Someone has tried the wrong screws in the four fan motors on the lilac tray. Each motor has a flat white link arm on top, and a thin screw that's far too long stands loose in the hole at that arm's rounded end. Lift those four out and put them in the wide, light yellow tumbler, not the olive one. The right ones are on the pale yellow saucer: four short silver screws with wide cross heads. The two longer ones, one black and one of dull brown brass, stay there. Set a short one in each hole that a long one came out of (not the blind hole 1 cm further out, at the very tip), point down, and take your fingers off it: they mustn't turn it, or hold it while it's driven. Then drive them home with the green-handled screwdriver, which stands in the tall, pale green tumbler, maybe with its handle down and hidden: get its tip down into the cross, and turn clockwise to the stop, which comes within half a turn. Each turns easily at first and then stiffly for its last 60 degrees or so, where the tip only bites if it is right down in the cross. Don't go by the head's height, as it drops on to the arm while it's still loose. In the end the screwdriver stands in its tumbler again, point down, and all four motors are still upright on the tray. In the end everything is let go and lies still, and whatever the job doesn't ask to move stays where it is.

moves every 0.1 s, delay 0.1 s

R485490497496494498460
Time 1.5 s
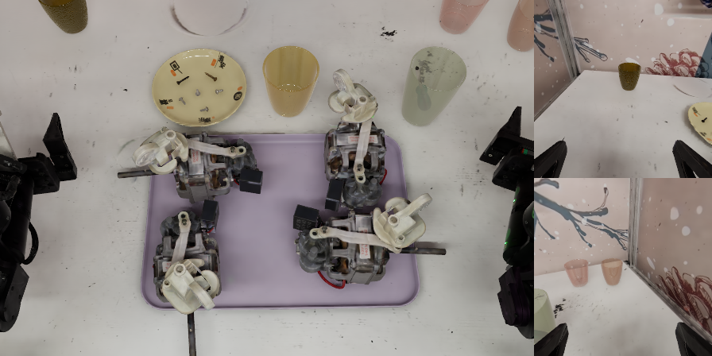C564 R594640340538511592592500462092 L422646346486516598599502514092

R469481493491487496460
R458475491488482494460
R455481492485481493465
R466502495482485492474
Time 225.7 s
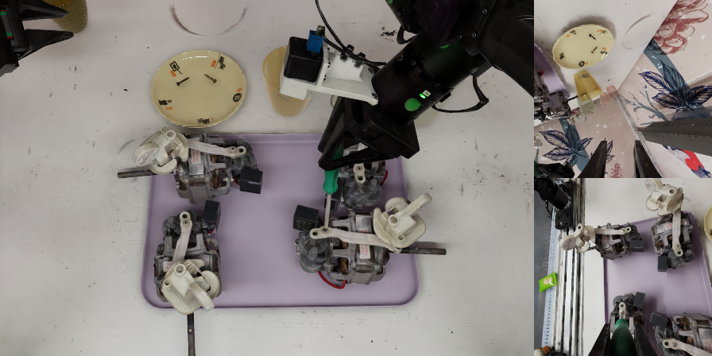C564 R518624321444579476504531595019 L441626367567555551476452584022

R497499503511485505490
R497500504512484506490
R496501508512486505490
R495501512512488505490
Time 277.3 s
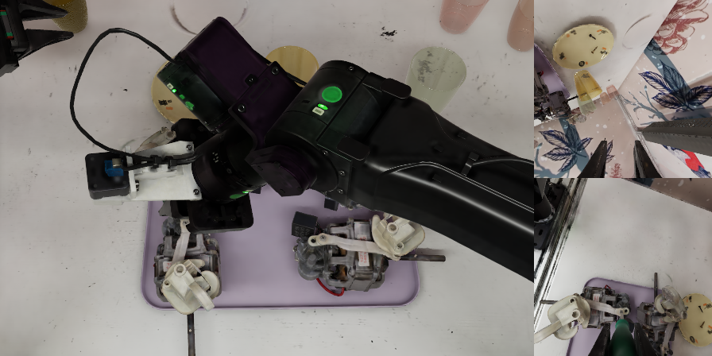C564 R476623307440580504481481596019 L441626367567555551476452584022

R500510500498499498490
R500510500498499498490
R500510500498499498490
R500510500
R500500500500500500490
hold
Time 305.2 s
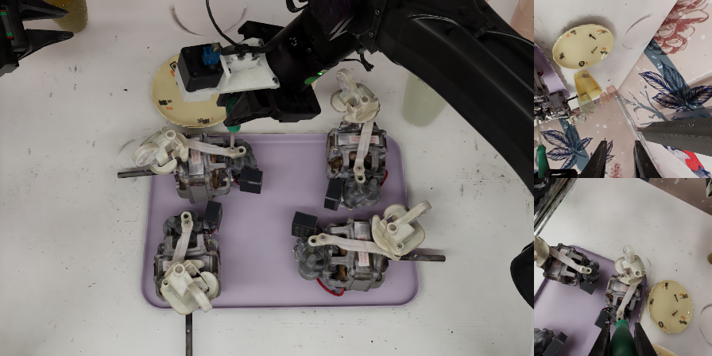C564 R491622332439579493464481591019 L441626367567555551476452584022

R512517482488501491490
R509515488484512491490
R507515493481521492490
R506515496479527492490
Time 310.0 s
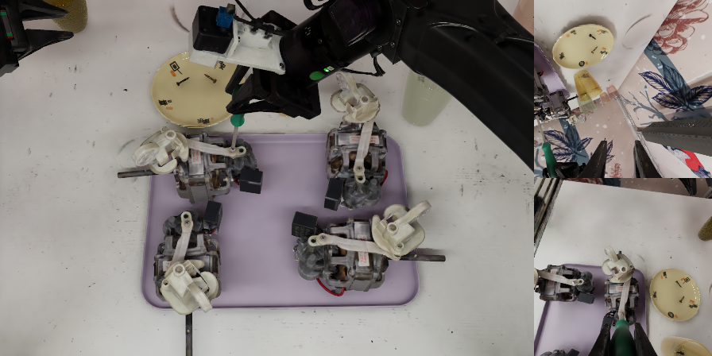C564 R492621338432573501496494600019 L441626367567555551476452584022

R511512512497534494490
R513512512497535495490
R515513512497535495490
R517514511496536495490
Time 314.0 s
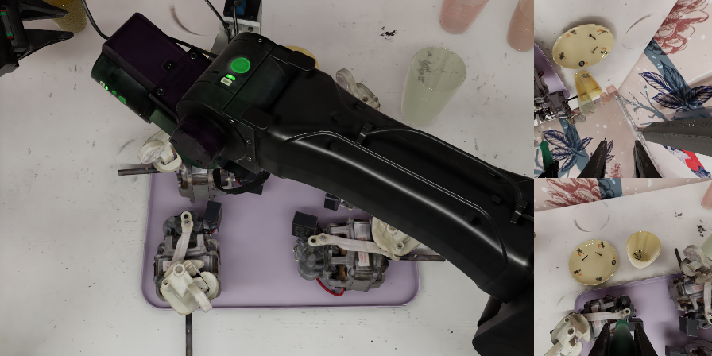C564 R495623339505575566598507484019 L441626367567555551476452584022

R510502498499500494490
R510502498499500495490
R507502499499500496490
R504501499
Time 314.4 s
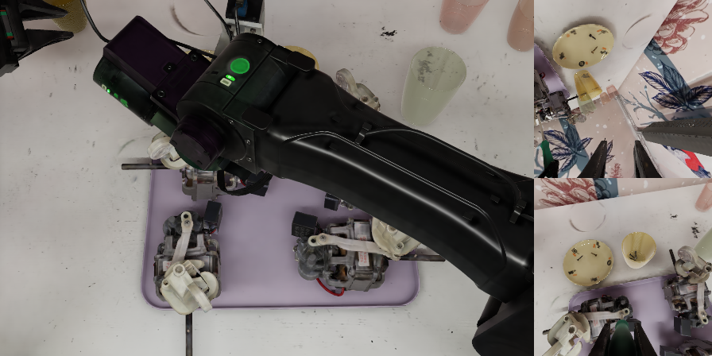C564 R497623338509575566598503483019 L441626367567555551476452584022

hold
R498499500
R496498500500499503490
R495498500500499504490
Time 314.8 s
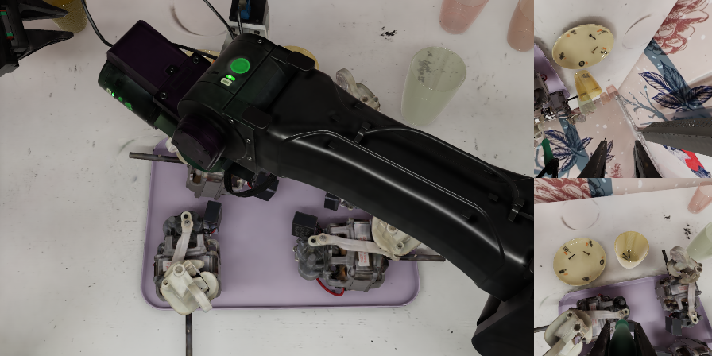C564 R499624338512575565599499483019 L441626367567555551476452584022

R495498500500499504490
R494497501500499504490
R494497500500500504490
R494497500500500505490
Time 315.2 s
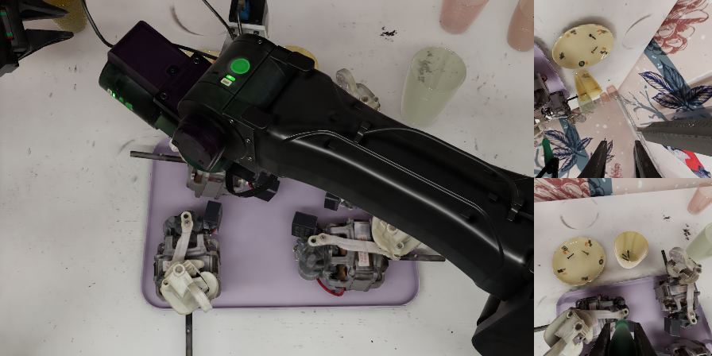C564 R500624338512575565599498483019 L441626367567555551476452584022

R494497500500500504490
R494496500500500505490
R493496500501500505490
R492495500501500506490
R490495500501500506490
R489494500501500507490
R487493500501500508490
R486493500501500508490
R486493499501500508490
R486494500502500508490
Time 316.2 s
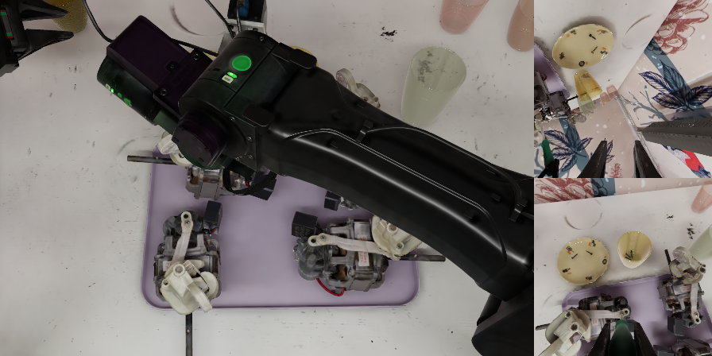C564 R498623338509576565599502484019 L441626367567555551476452584022

R489496499502500506490
R493497500502501503490
R492497499502501503490
R492497499502501504490
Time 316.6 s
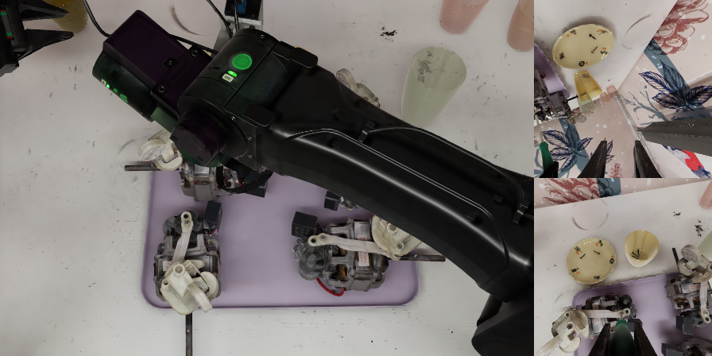C564 R496622338506576565599506484019 L441626367567555551476452584022

R491496500502501504490
R491496501502501504490
R491496501502501504490
R491496501502501504490
R491496501502501504490
R491496501502501504490
R491496501502501504490
R492496500502501504490
R492496500502500504490
R493497500502500503490
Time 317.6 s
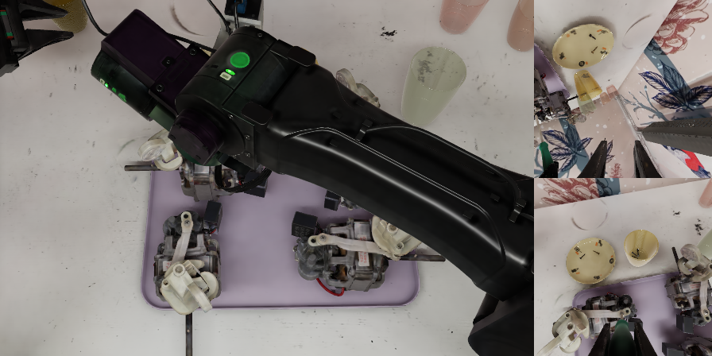C564 R496622338506576564598506483019 L441626367567555551476452584022

R493496500502500503490
R493496500502500503490
R494497501502500503490
R494497501502500503490
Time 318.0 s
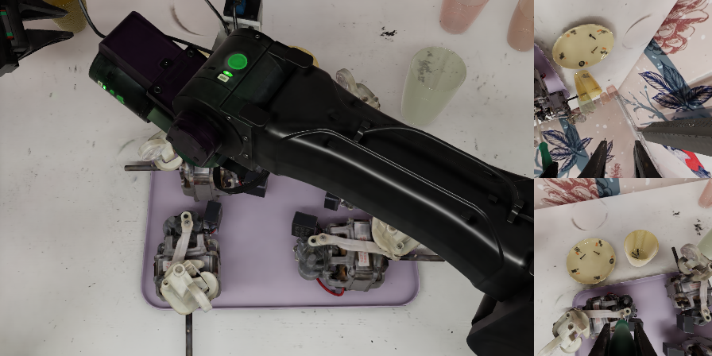C564 R496622338507576565598506483019 L441626367567555551476452584022

R494497501501500503490
R495497501501500503490
R495497501501500503490
R495497501501500504490
R495497501501500503490
R495497501501500503490
R496497501501500503490
R496497501501500503490
R496497501501500503490
R496497502501500503490
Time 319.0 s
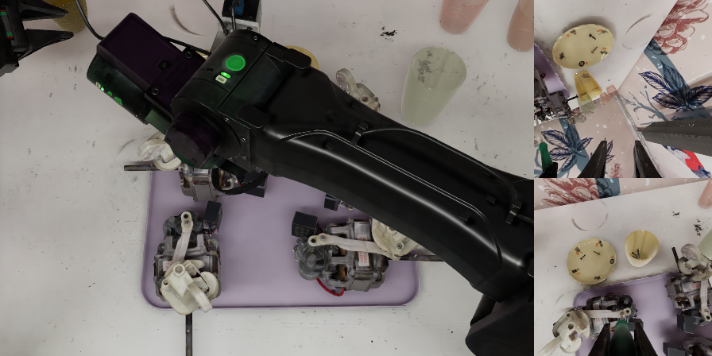C564 R495622338507576565598506483019 L441626367567555551476452584022

R497498501
R498498501
R499499501
hold
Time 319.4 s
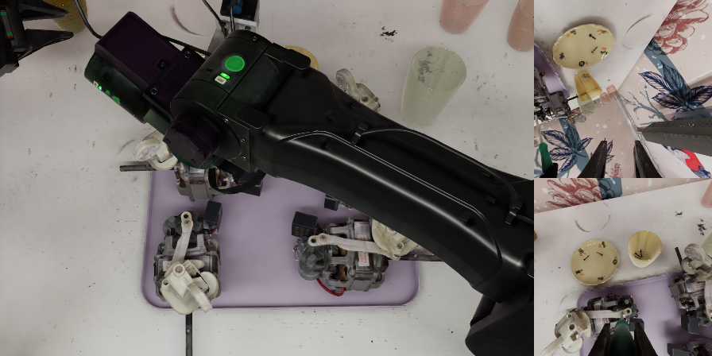C564 R493622338503575566598511483019 L441626367567555551476452584022

R512503499499500494490
R519504499498500491490
R519505499498500490490
R518505498498500490490
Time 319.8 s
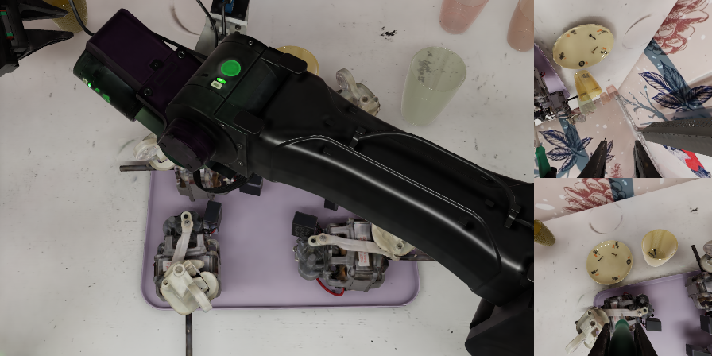C564 R490621338498574567597517484019 L441626367567555551476452584022

R516504498498500491490
R514503499499501493490
R510501500500501496490
R505500500
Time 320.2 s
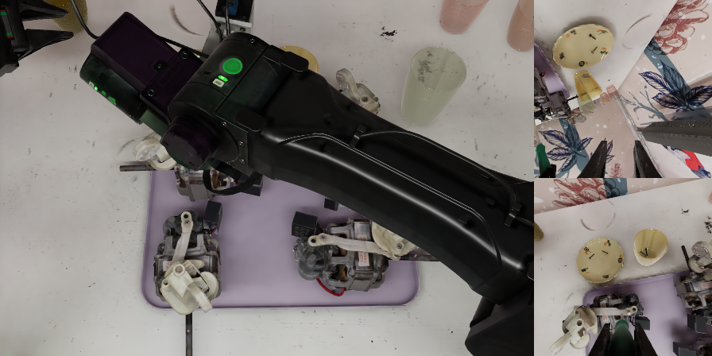C564 R493622338503576565598510484019 L441626367567555551476452584022

R502497500
R500497500
R500497500
R500497500
R500493500
R499490499
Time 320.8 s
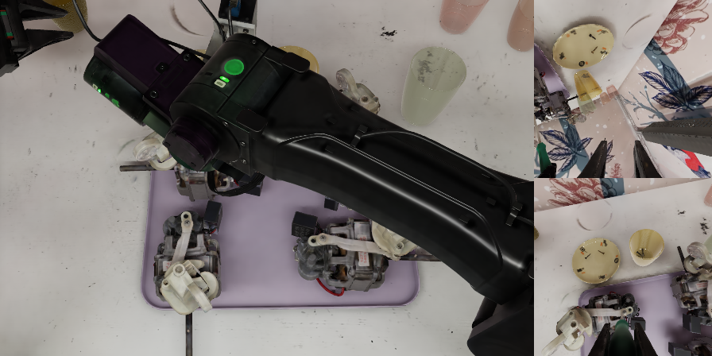C564 R494622338504575566598509484019 L441626367567555551476452584022

R497486500502492499490
R495481500503484498490
R493481501505477497490
R489481502505473498490
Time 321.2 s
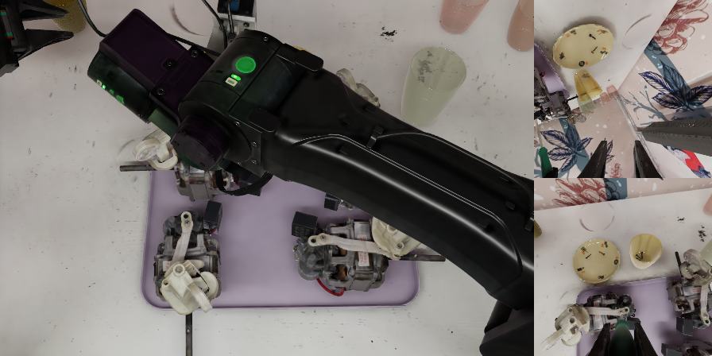C564 R495619337502574567599505491019 L441626367567555551476452584022

R484487503504470498490
R480491503504469498490
R478496502504468498490
R477497501504467498490
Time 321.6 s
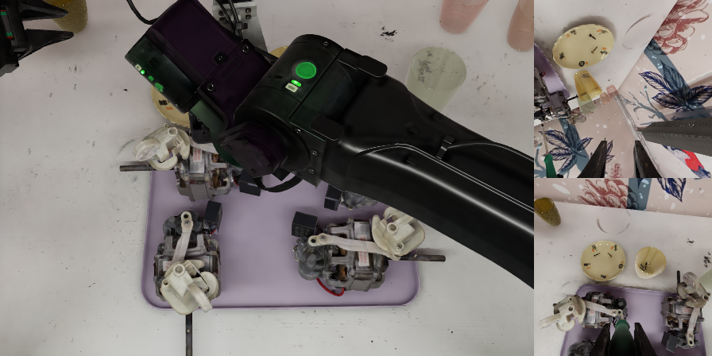C564 R496615337490572568599499516019 L441626367567555551476452584022

R476496500504467499490
R476495500504467499490
R477495499504467499490
R477495499503467499490
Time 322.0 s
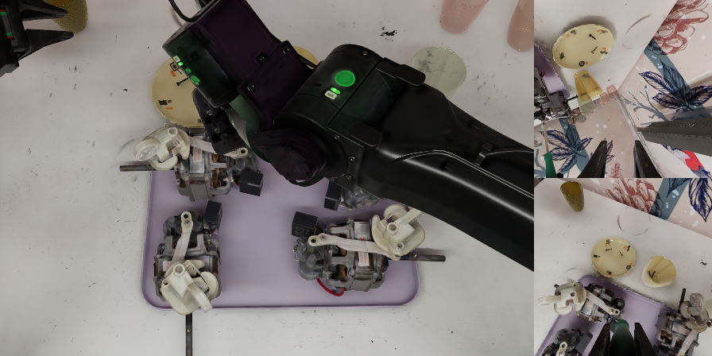C564 R495616337476572565590491542019 L441626367567555551476452584022

R478496498503467499490
R478495497503467499490
R478496495503466498490
R479496495502466498490
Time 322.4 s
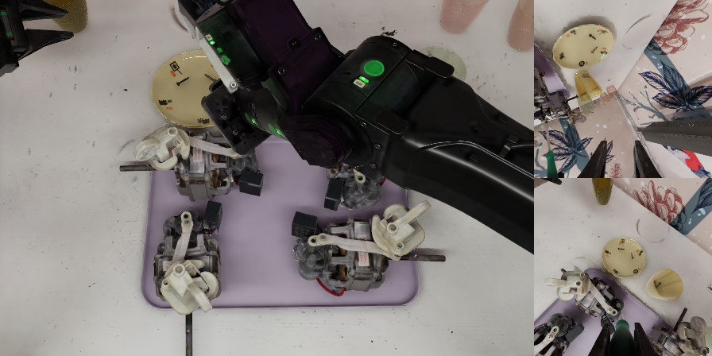C564 R494616338465574558575485564019 L441626367567555551476452584022

R479496494502466498490
R480495493502466498490
R480495492501466497490
R479495492501465497490
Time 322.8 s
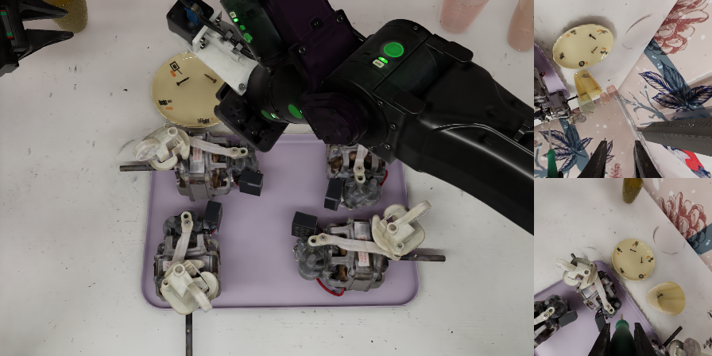C564 R494616337456576548554479582019 L441626367567555551476452584022

R479500494500470498490
R480508495499474498490
R482515494497481499490
R482515494497487501490
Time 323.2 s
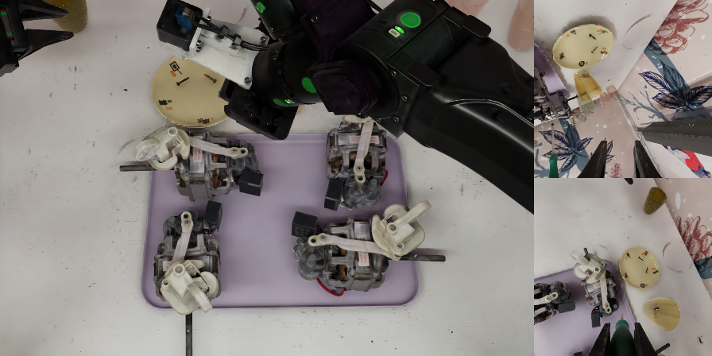C564 R492614337450577539532474591019 L441626367567555551476452584022

R483512495497491503490
R484511496496494503490
R484510497496495504490
R484508498496495504490
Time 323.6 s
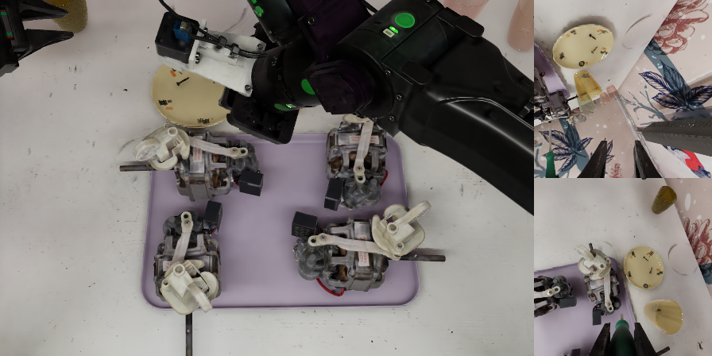C564 R492616336450579537527474593019 L441626367567555551476452584022

R484508498496495504490
R484508498497495504490
R484508498496495504490
R486507499497496504490
R489505500498497503490
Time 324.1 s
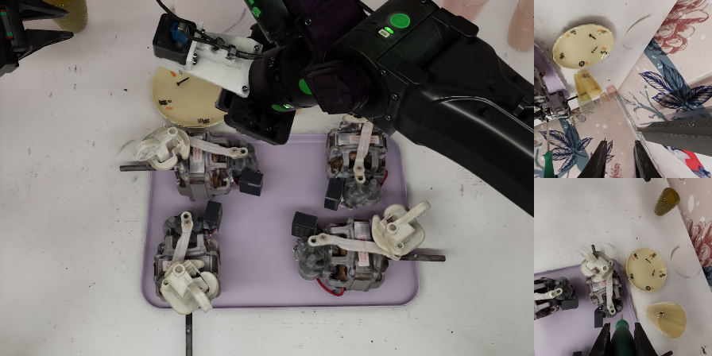C564 R490617336449579534526476594019 L441626367567555551476452584022

R493500500499498503490
R497497500
R499498500
hold
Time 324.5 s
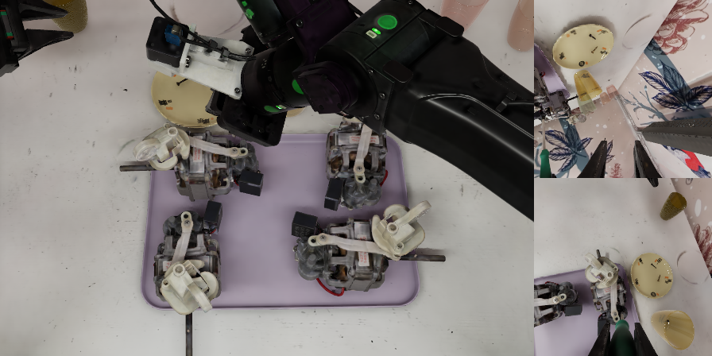C564 R488618335446578532524478595019 L441626367567555551476452584022

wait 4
R501501499
R501502498
R501504497500500499490
R501504497499500498490
R501503496
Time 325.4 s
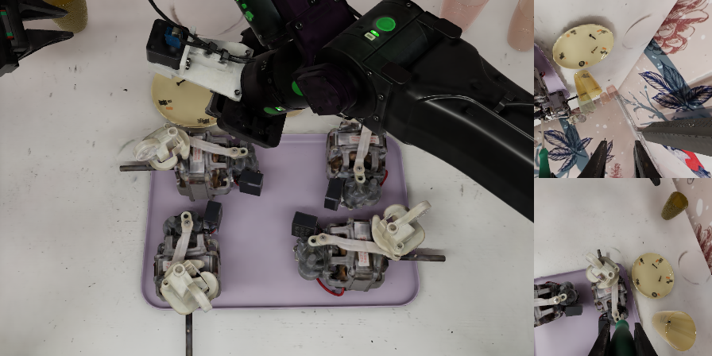C564 R488619335446578531524479595019 L441626367567555551476452584022

R500503495
R500504494
R500505494499499498490
R500502494
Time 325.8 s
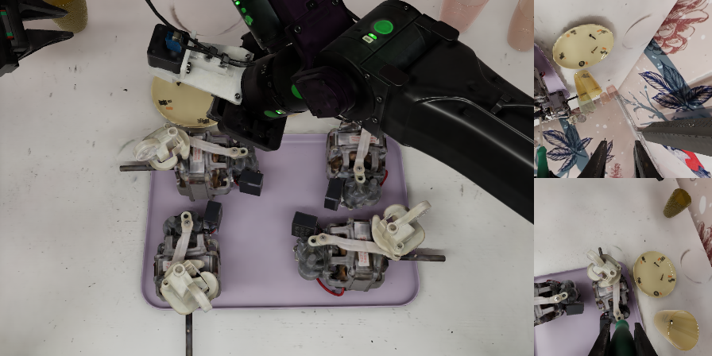C564 R488621335446579530523479595019 L441626367567555551476452584022

R500500495
R500501495
R500501495
R500500495
R499499495
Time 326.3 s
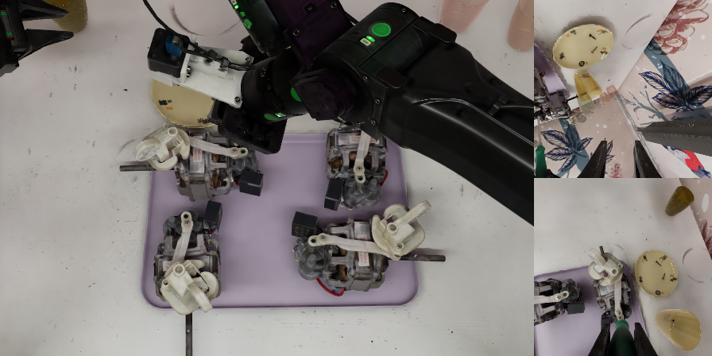C564 R488621334447579530523480595019 L441626367567555551476452584022

R499499496
R500499496
R501498498
R502498499
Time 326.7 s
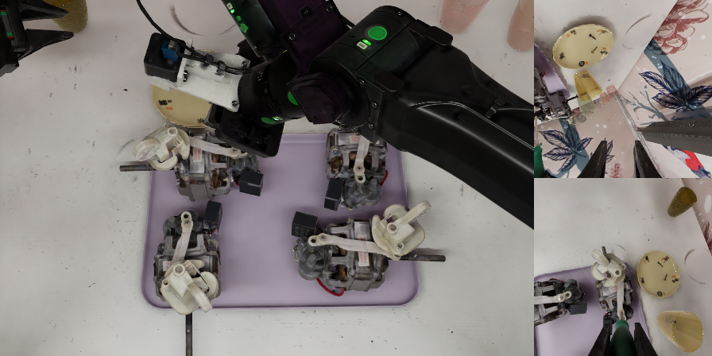C564 R488622333447579529522480595019 L441626367567555551476452584022

R502497500
R501497499
R501497499
R501497499
R501497499
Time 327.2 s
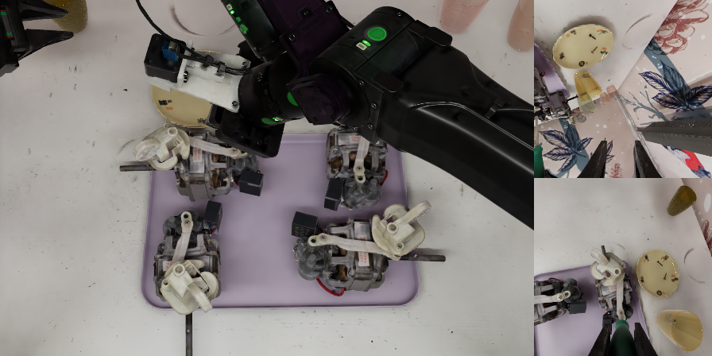C564 R488622333447579530522479595019 L441626367567555551476452584022

R501498499
hold
hold
hold
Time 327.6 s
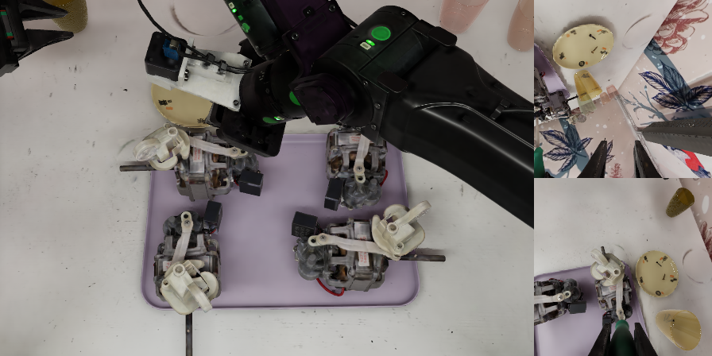C564 R488621333447579530522479595019 L441626367567555551476452584022

hold
R500503500
R499505501499500499490
R499506501
R498506502
R498508502499500499490
R497510503498500498490
R497512503
R497513503498500498490
R496515504498500498490
R496517504497500497490
R496517504497500497490
R496517504497500497490
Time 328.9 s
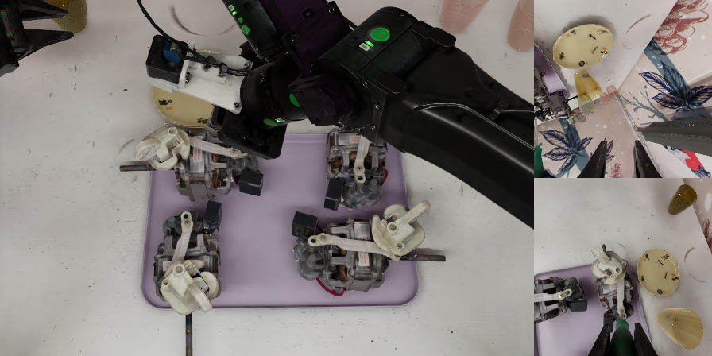C564 R488622333448580529522480595019 L441626367567555551476452584022

R496514504498500498490
R496514504
R500500500500500500490
R500500500
hold
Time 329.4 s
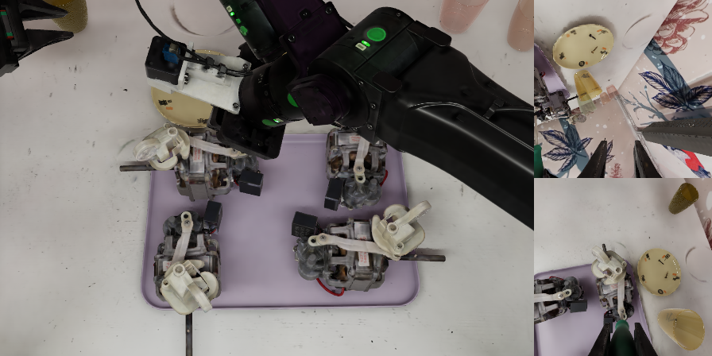C564 R488622333448580529522480595019 L441626367567555551476452584022

hold
R500498500
R501496499501500501490
R501495499
R501494499
R500494499
R500495499
R500495500
R499495500
R499495500
R498496500
R498496501
R498496501
R498496501
R498496501
R498496501
R498496501
R499496501
R499496501
R499496501
R499496501
R499497501
R499498500
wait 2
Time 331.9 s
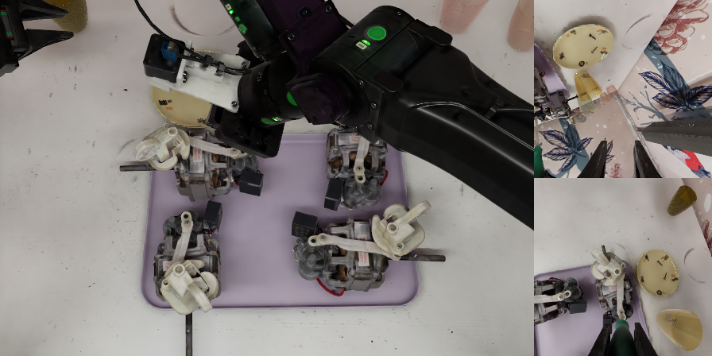C564 R488622333447580530522479595019 L441626367567555551476452584022

R500502500
R499504501499500500490
R499505501
R499507501499500499490
R499509502
R498511502498500498490
R498513502498500498490
R498513502497500498490
R500500500500500500490
hold
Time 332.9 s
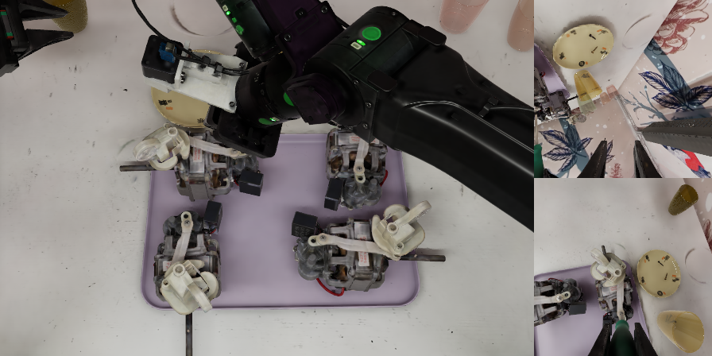C564 R487623334448580529522480595019 L441626367567555551476452584022

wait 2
R500502500500498499490
R500503500499496499490
R505512495495496496490
R509521490492497493490
R510526484489496492490
R509527480488494492490
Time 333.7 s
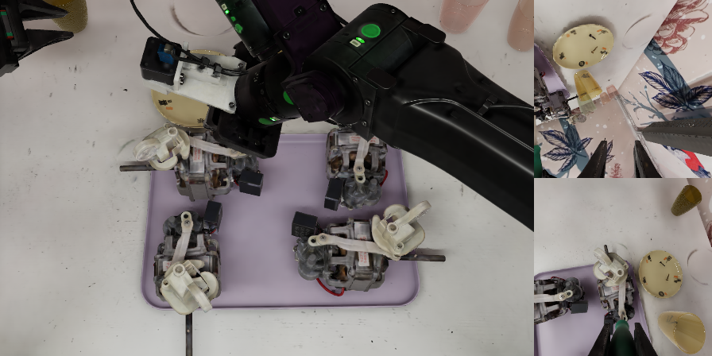C564 R487623333447581528520480596019 L441626367567555551476452584022

R510530473488487490490
R510533466488480488490
R509532467488481489490
R507525471489484492490
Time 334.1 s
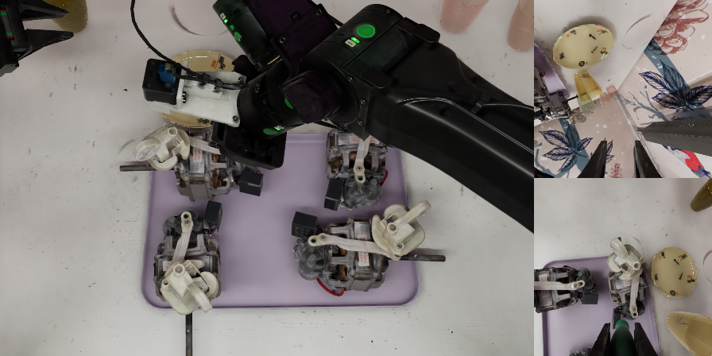C564 R488627328450585517509485598019 L441626367567555551476452584022

R504516484490497496490
R504515492489509497490
R505515498488518498490
R505515502487524499490
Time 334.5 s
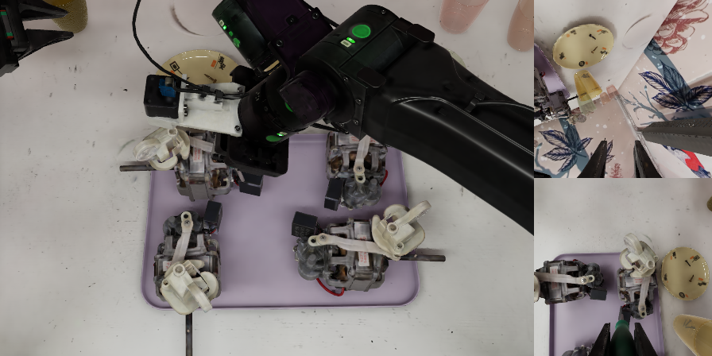C564 R488628326451586513507489599019 L441626367567555551476452584022

R504512508490525501490
R502509513493525502490
R502511505497510500490
R503511496499495497490
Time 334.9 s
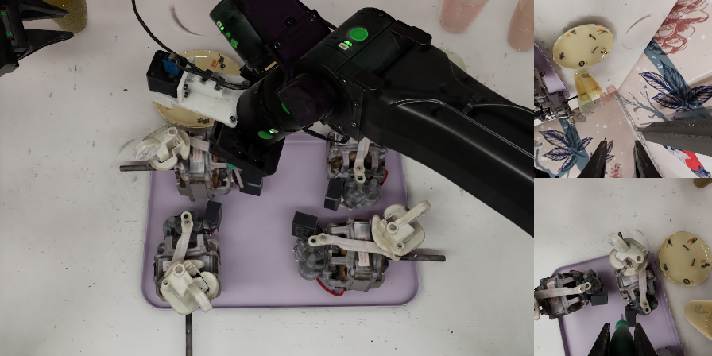C564 R488628329451586518528496596019 L441626367567555551476452584022

R508517484499484493490
R512521476498477490490
R518523475497477487490
R522524477496478485490
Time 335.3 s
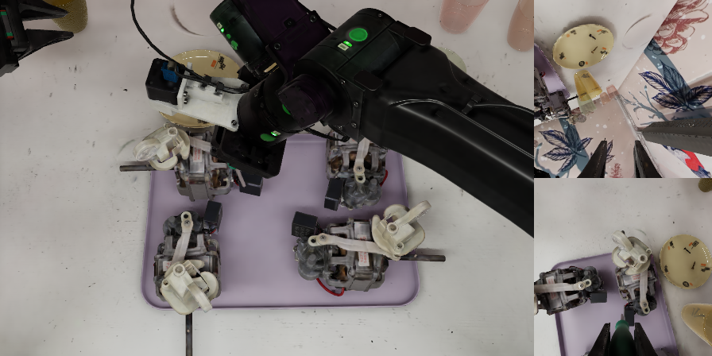C564 R489629327453587515518493598019 L441626367567555551476452584022

R516520487495492490490
R509514498494505496490
R499505506494515503490
R492500511494521507490
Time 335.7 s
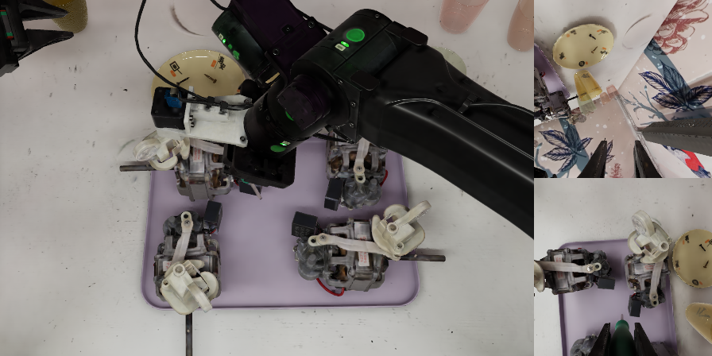C564 R491632324457590510510494599019 L441626367567555551476452584022

R493500513496520507490
R496501512497517505490
R502507500498503499490
R507512490499492495490
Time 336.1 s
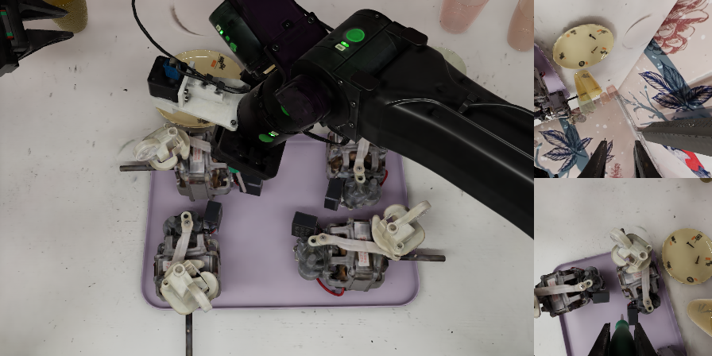C564 R489630328453587515526497597019 L441626367567555551476452584022

R508513488499489494490
R510513493502489493490
R511511499503490493490
R511511502504491493490
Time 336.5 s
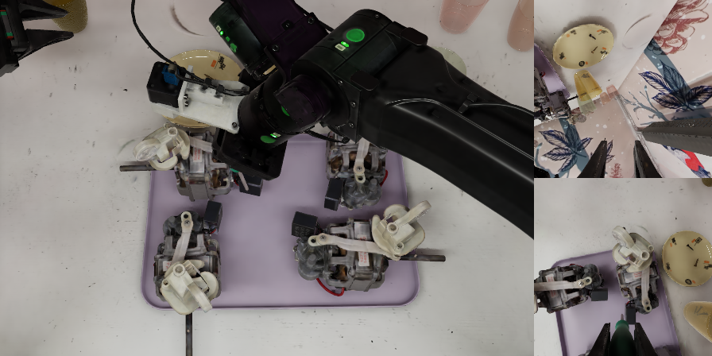C564 R489630327453587515520494598019 L441626367567555551476452584022

R512510504503496494490
R511509506502501495490
R511508509502505495490
R511508511502507496490
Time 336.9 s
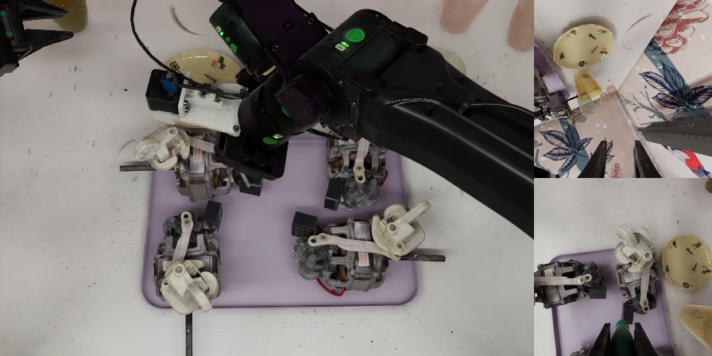C564 R489630327454587515515491599019 L441626367567555551476452584022

R511507513502508496490
R511507512502507496490
R511507512502506496490
R510507511503505496490
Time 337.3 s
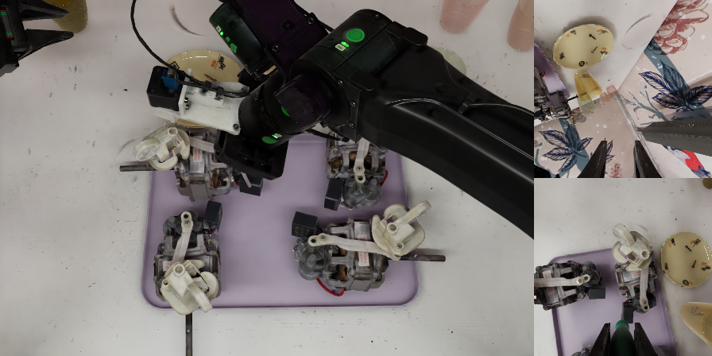C564 R490630328454588516518492598019 L441626367567555551476452584022

R510507511503504496490
R510507511503503496490
R510507510503503496490
R509507510503503497490
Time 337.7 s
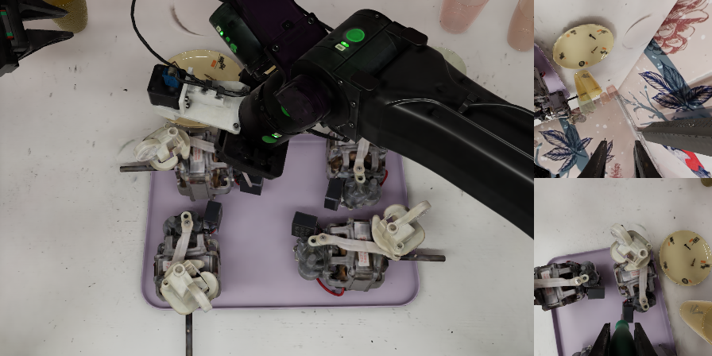C564 R490630328455588517519491598019 L441626367567555551476452584022

R508506508502502497490
R505503506
R501500503
hold
